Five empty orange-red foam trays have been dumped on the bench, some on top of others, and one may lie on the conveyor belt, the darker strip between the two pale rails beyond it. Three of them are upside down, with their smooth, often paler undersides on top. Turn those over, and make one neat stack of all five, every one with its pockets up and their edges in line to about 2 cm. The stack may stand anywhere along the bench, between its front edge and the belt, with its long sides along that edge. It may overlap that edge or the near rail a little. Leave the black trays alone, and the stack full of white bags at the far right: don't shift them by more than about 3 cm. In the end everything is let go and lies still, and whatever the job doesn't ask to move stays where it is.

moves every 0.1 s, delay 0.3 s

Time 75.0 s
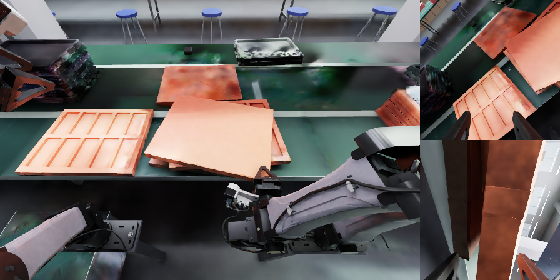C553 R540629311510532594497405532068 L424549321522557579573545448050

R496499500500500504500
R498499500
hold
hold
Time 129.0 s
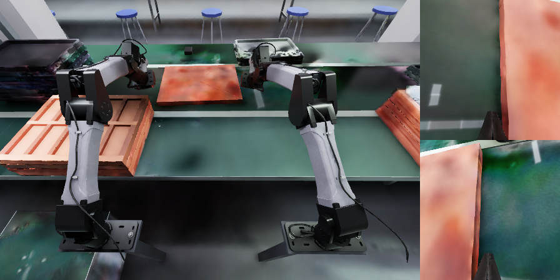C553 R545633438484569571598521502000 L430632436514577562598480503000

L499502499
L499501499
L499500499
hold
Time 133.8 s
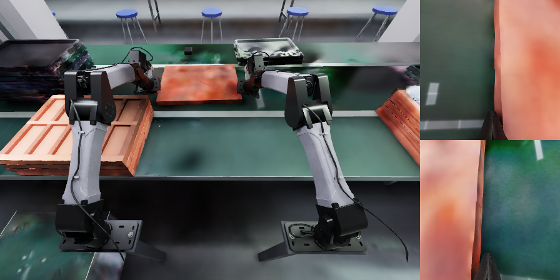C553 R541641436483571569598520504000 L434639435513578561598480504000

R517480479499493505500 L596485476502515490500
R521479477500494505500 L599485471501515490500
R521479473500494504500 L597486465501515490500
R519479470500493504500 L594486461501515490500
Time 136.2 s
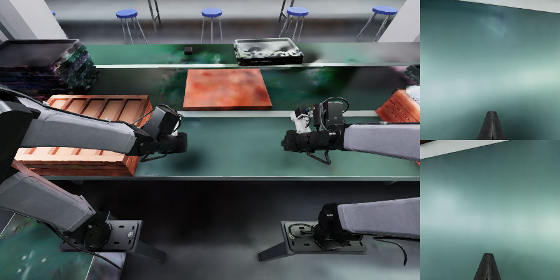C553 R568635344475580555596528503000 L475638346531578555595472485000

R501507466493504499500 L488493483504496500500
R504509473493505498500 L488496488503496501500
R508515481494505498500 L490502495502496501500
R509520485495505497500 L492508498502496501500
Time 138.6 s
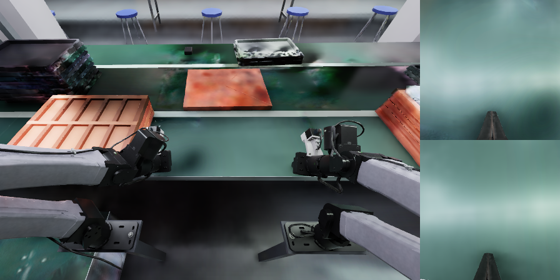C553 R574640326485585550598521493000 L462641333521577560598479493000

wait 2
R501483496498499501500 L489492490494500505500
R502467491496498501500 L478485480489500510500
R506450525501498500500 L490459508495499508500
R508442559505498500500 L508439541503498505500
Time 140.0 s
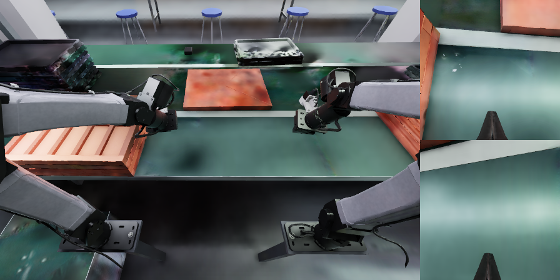C553 R579627359484591538598520492000 L462625364507580559599490502000

R493509578498497502500 L515502586507504494500
R493510579501497502500 L518503587508505493500
R492508579506498501500 L517501584511505492500
R492506582511498501500 L515500582513505492500
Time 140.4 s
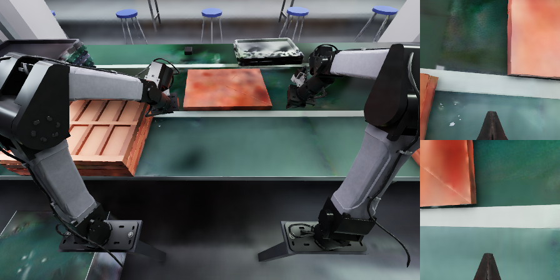C553 R581625389483591537598520494000 L460626390505578562599489506000

R490517561509498501500 L511510564510504493500
R488528543505498501500 L509520549507504495500
R487529520 L510519527504504496500
R488521512 L512513516503505496500
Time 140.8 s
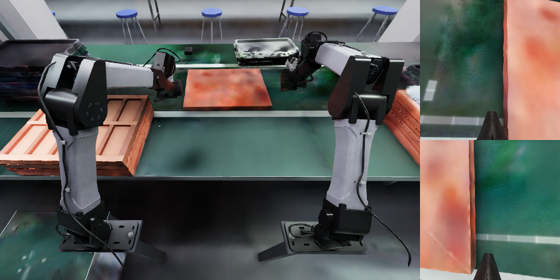C553 R582625417484587547598519498000 L461628415508572569599484505000

R489512506 L513503511503505496500
R490506506 L513498512504504496500
R490506505 L512498511504504496500
R490508505 L512499511504504496500
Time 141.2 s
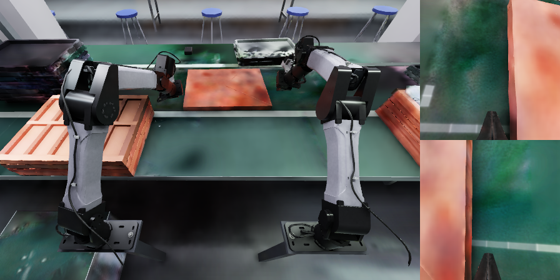C553 R581631424484586548598519499000 L461633422509571569599483505000

R491508504 L510501509503503497500
R493508503 L507504505501502498500
R496506501 L504504502
L503500500
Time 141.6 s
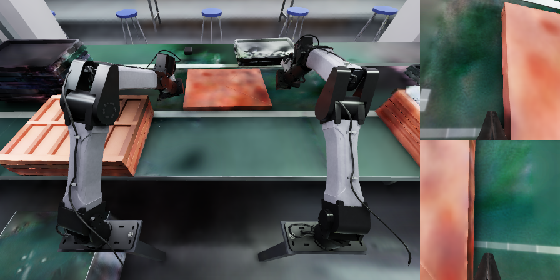C553 R580631425483586549598519500000 L462632424512569571598481502000

R500497502 L502498501
R500497502 L501498500
R500497502
hold
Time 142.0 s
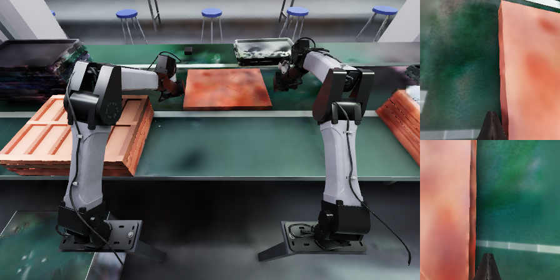C553 R579633425483586548598519500000 L463633425514569571598480501000

hold
hold
hold
hold
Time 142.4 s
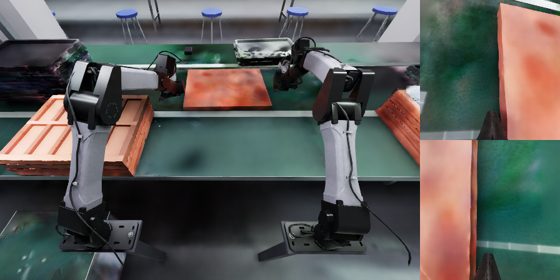C553 R579633425483586548598520500000 L464632425514568572598480501000

hold
R500510501 L500511500
R498520501501501500500 L500522502
R497526500 L501527502
R497528498 L501531500
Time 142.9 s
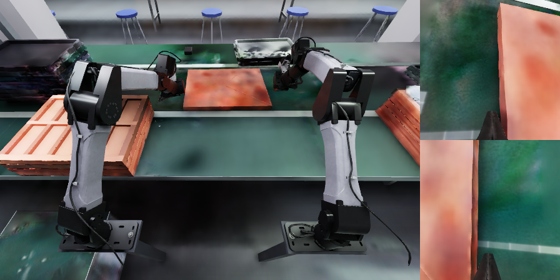C553 R579633425482586548598520500000 L464632425514568572598480501000

R495514501 L502524498
R493507503 L503516498
R492507500 L504511498
R491507498 L505510497
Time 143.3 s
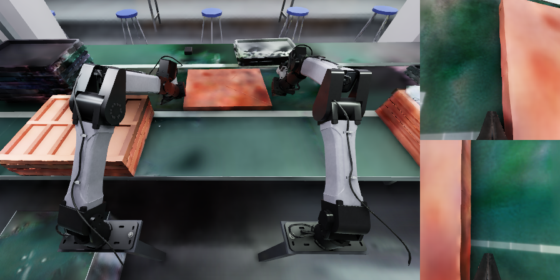C553 R578639424482586547598521499000 L464637426514568572598479501000

R491506497 L507511496
R492506496 L507510496
R492506496 L507509496
R493505496 L506508497
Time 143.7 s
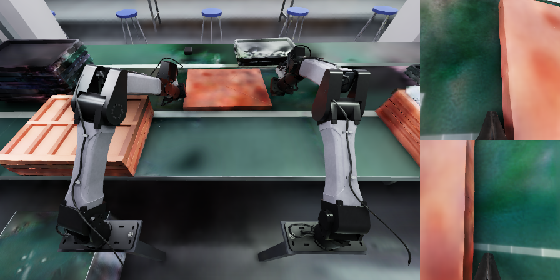C553 R577640426482585550598521500000 L465639427514568572598479500000

R487504496499499500500 L510506497500501499500
R482504496499497501500 L516505497500502498500
R476503495499495503500 L522501497501504497500
R471501495499494504500 L528500496501506496500
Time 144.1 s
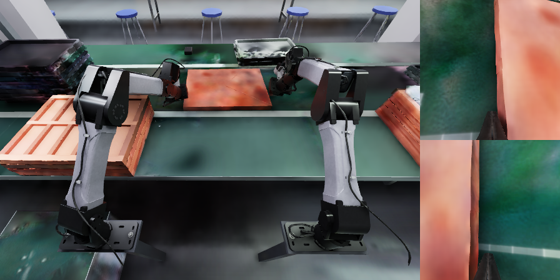C553 R575640426481585550598522500000 L467639426515568572598479499000

R469500494499493505500 L534497495501507494500
R464498494500492506500 L540495494502509493500
R464495494499492506500 L539491494502509493500
R465491494499492506500 L539487494502509494500
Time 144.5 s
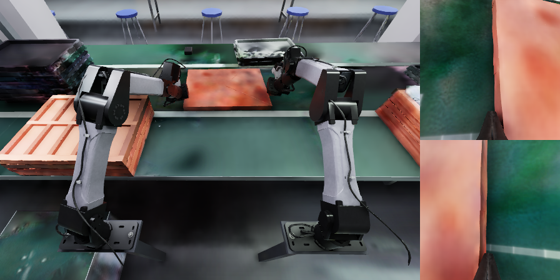C553 R573640426480585550598522501000 L467639426515567572598479499000

R465485494500492506500 L539482494502509494500
R465480494500492506500 L539477494502509494500
R465476493499492506500 L539472494502509494500
R465473493499492506500 L539468494502509494500
R465478493499492506500 L539470494502509493500
R464487491498492506500 L539471493502509493500
R465492489497492506500 L538473493503509493500
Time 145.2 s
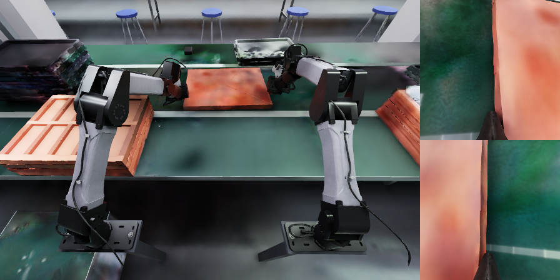C553 R573637427480584550598522501000 L467639426515568572598480499000

R464493489497492506500 L538473493503509493500
R464493490498492506500 L538473493503509493500
R464492490498492506500 L538473493503509493500
R466492491498492506500 L538473493503509493500
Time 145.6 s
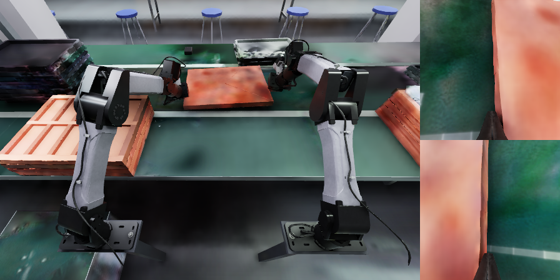C553 R573635427480584551598522501000 L468638426515568571598480499000

R466492491498492506500 L538473493503509493500
R466492492499493506500 L538473493503509493500
R466491493499493506500 L539472494503509493500
R466491493499493506500 L539472494503509493500
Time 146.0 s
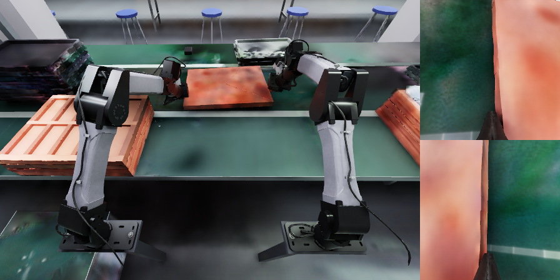C553 R573635427480584550598522501000 L467638426515569571598480499000

R466492492499493506500 L539466493503509493500
R466493492499493506500 L538461493503509493500
R466489495500493506500 L539458494504509493500
R466486498502493506500 L539456496505509492500
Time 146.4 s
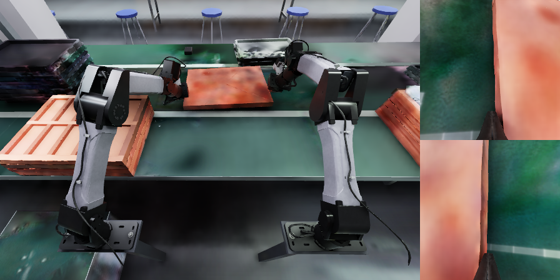C553 R573635426480585550598522501000 L467638426515569571598480499000

R466484498504493506500 L539455494507509492500
R466482498505493506500 L539454493508509491500
R467482491506493506500 L539453486509509491500
R467476484507493506500 L538453479509509491500
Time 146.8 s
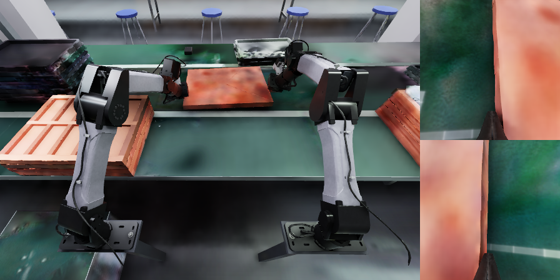C553 R573635426480585550598522501000 L467638426514570570598480499000

R470467476508494505500 L537455470509509491500
R473465469508495505500 L536456466509509490500
R475467463509495505500 L535457459509509490500
R478468460510496505500 L535458455509508490500
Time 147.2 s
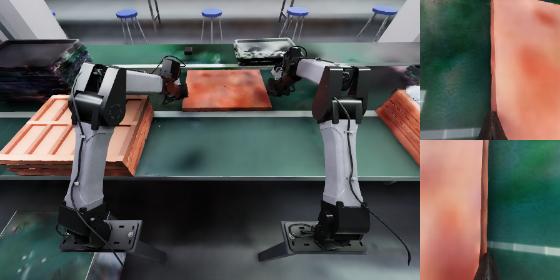C553 R572639421479586547597523501000 L467636422514570570598481499000

R480469454510497504500 L534459449510508490500
R482470451510497504500 L533460446510508489500
R484473445510498504500 L531463442510508489500
R485476442509499504500 L530465441509508489500
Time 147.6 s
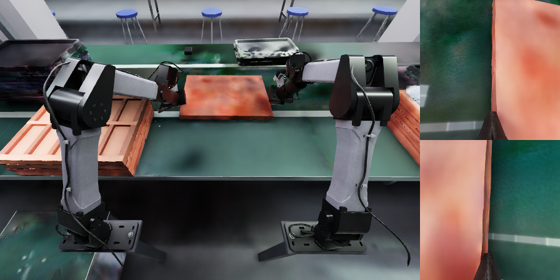C553 R570638405478587545597524501000 L466636408514570570598482499000

R487480438508499503500 L528469438508507489500
R488482437507499503500 L526472437507506489500
R489485435507499503500 L524475437507506489500
R489489434506499503500 L521477438506505489500
